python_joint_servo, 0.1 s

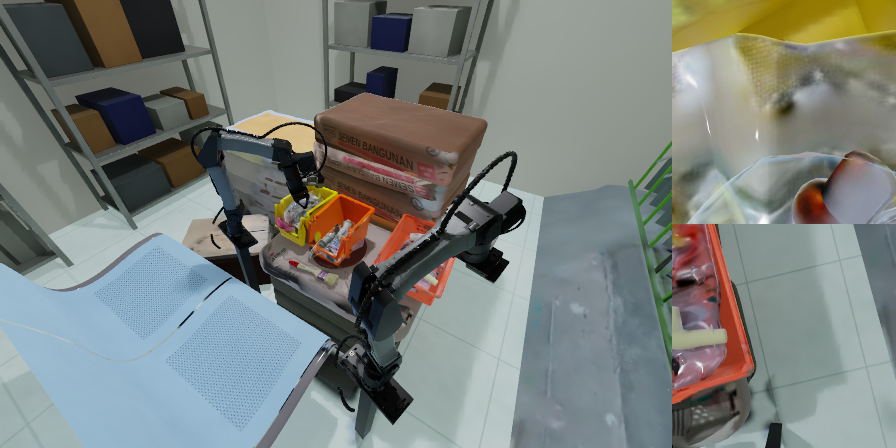R joints -12 77 98 -83 -7 -12, 280 -440 295, 47 2 -88, 3 -100 -1, 92. L joints -37 84 70 -64 -4 -17, 241 234 133, 20 -6 -98, -33 -94 -1, 58. Camera -290 -566 841, 50 56 -66, 74 -67 0
right.servo_j([-0.212, 1.349, 1.703, -1.446, -0.122, -0.208])
right.gripper.move(0.092)
left.servo_j([-0.641, 1.465, 1.216, -1.122, -0.070, -0.301])
left.gripper.move(0.058)

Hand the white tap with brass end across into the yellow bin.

right.gripper.move(0.093)
left.servo_j([-0.641, 1.466, 1.214, -1.124, -0.070, -0.301])
left.gripper.move(0.023)
